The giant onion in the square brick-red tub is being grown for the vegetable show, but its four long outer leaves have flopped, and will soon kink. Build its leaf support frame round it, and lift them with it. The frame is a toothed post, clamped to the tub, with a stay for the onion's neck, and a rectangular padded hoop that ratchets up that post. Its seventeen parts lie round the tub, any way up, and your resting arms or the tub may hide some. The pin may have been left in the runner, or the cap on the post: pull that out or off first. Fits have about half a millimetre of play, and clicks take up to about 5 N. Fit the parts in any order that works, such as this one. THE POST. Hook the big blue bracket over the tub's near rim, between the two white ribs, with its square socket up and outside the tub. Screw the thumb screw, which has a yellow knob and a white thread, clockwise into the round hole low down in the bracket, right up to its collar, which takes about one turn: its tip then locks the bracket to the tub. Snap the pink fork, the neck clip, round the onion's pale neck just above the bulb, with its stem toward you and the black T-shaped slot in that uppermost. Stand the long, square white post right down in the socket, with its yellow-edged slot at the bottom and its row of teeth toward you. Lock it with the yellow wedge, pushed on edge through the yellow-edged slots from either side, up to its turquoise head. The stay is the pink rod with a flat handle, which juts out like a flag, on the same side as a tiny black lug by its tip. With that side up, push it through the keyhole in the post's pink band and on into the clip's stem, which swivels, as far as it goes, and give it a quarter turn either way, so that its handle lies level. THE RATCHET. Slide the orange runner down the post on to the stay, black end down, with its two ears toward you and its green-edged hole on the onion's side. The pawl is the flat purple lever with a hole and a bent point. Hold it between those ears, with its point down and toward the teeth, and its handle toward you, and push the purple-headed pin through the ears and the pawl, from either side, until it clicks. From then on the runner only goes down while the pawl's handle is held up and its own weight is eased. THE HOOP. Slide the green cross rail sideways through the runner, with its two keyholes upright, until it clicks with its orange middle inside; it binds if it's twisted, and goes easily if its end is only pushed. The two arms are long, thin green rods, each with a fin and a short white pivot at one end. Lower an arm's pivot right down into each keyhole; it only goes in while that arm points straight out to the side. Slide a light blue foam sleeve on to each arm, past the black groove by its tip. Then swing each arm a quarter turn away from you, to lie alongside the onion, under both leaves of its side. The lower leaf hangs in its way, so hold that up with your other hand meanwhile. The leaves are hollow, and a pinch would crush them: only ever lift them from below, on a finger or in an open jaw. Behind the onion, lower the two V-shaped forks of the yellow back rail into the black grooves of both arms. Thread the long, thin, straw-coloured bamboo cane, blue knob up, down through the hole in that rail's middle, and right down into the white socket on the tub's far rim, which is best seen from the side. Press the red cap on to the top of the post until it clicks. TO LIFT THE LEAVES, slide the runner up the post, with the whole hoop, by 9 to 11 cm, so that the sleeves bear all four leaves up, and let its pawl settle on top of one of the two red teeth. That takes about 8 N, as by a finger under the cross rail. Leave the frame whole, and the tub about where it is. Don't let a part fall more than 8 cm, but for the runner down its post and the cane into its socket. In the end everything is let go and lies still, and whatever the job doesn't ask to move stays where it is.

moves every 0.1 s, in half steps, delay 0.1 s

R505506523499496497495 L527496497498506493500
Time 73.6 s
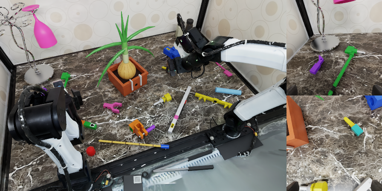C551 R536645407469581549592513536094 L412653379448517584585512551095

R509514546496490492495 L556490492496512488500
R514518569495486490491 L579486487494516481500
R508510581496480492494 L586492483491516478500
R500498578501478496500 L573514479483512475500
R496498577501476496494 L571530474477510475500
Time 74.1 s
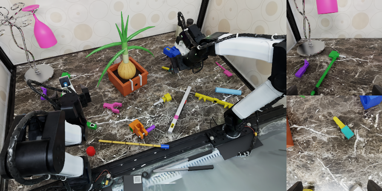C551 R542651420474586543592508538084 L429645378463518591593502538095

R497502575500474494494 L571532474474510476500
R501504581498474493500 L576522476477510475500
R505508582499474491494 L576512478481510476500
R507510577497474490494 L575502480483508477500
R508514573495472490500 L573500479483508477500
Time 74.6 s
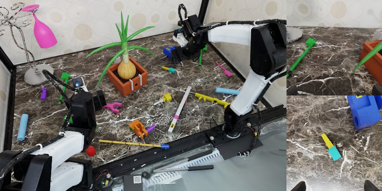C551 R544654435474588539588505547075 L445646375478530593596492525095

R509516571493474489494 L571496478484508478500
R512516568493474489494 L570494480484508478500
R511516565491476490500 L570490480486506478500
R511516555491478490500 L572488481489508477500
R511516548490480492500 L570484482491506478500
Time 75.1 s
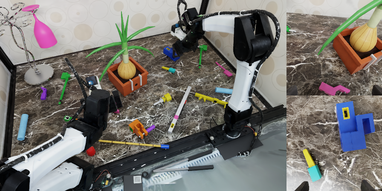C551 R546657451476591534582500557069 L464644372496539592597480513095

R511518542490480492500 L570484482491506478500
R509516535490482492500 L571480485491508478500
R509516529491486495500 L573480485491508478500
R507514522491486495500 L575478486491508478500
R505510510491490497500 L577478486491508478500
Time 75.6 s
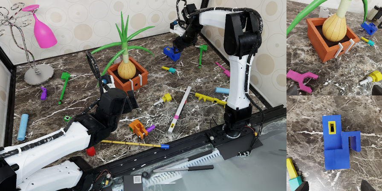C551 R548660460478593529577498564069 L482641368512544589594466503095

R501508503492492499500 L577476486491508476500
R500506494494496500500 L574476488493508477500
R498506495494496500500 L547482493495504483500
R497504497496498501500 L542484496496504486500
R499504497 L542482496496504486500
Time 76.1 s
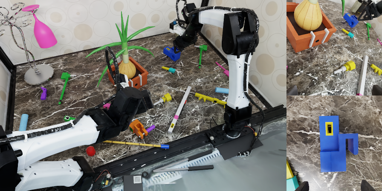C551 R549660461479594528576498565069 L494639365524546586590456499095

R499504497 L549478494496508486500
R498504499 L546476495498508487500
L532480499500504489500
L528482499500504489500
L527480501500504489500
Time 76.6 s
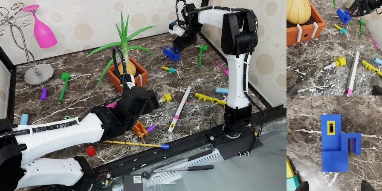C551 R548661461478594526575499566069 L501639364530547583587452496095

L527476501501504490500
L530474500501504490500
L530476500501504490500
L529476502501504490500
L523478502501502490500
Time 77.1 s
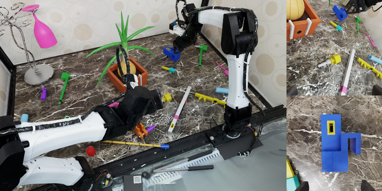C551 R549661461478594526575499566069 L505638363533547582586449494095

L516478501503500492500
L514480503503500492500
L511480504502500494500
L509480505502500494500
L509480505504500495500
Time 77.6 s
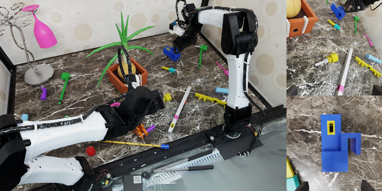C551 R549661461478594526575499566069 L506637363535546582585447494095

L507484505
L504492501
L502496501
hold
hold
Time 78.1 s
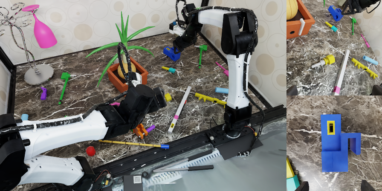C551 R549661461478594526575499566069 L507635364536545582584446493095

hold
R494518504499498502500
R488538509
R488538509
R488544509499496502500
R487542506
R486542504
R487544500
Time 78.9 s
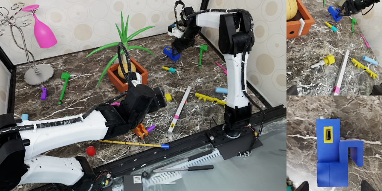C551 R547667464477594527575499566069 L507635364536545582584446493095

R489542496
R491538495
R492530493
R493530491
R493532491
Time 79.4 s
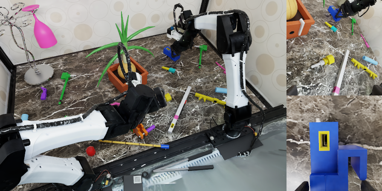C551 R547671466477593527575499566069 L507635364536545582584446493095

R493536491
R493532489
R494526487
R494520487
R492518487497498501481
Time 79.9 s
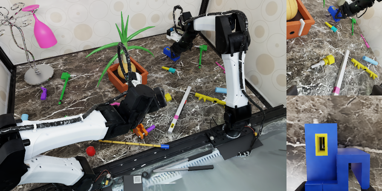C551 R546673466477593528575499566069 L507635364536544582584446493095

R495518485496498501481
R494516487496498499491
R494506494
R493504495
R497504497
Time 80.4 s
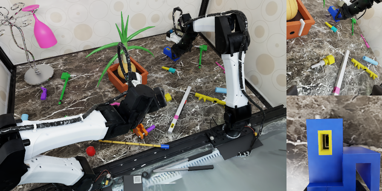C551 R546675465477594526574500567051 L507635364536544582584446493095

R501502498500500500460
R503502499500502500460
R503502499500502500460
R503502497500500500460
R503502497500500500460
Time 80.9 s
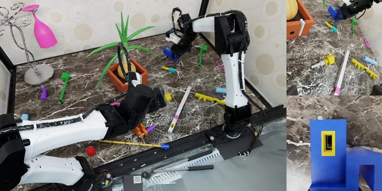C551 R545675465476594526574500567042 L507635364536544582584446493095

R503502497
R503502497
R503502497
R503502497
R503502499
R503502497
R503502497
R503502497
R503484497
R503468497
R503450497
R503432497
R502436501
R499438508
R499444510508502503490
